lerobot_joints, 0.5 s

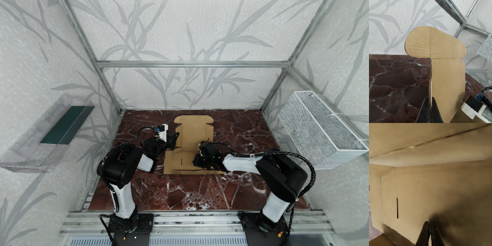R joints 42 106 50 2 -10 49, 295 -4 16, 31 51 -80, 2 -85 -53, 0. L joints -16 111 34 77 27 -25, 409 99 143, 72 -70 -1, -63 -65 43, 2. Camera -49 60 798, 64 0 -77, -1 -100 0
{"right_j1.pos": 42.0, "right_j2.pos": 105.7, "right_j3.pos": 50.0, "right_j4.pos": 1.9, "right_j5.pos": -10.1, "right_j6.pos": 49.1, "right_grip.pos": 0, "left_j1.pos": -16.0, "left_j2.pos": 111.4, "left_j3.pos": 33.9, "left_j4.pos": 76.6, "left_j5.pos": 27.0, "left_j6.pos": -24.7, "left_grip.pos": 2}

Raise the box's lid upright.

{"right_j1.pos": 42.1, "right_j2.pos": 107.3, "right_j3.pos": 49.1, "right_j4.pos": -0.7, "right_j5.pos": -8.2, "right_j6.pos": 49.9, "right_grip.pos": 0, "left_j1.pos": -15.2, "left_j2.pos": 108.5, "left_j3.pos": 31.8, "left_j4.pos": 74.3, "left_j5.pos": 28.4, "left_j6.pos": -25.2, "left_grip.pos": 33}
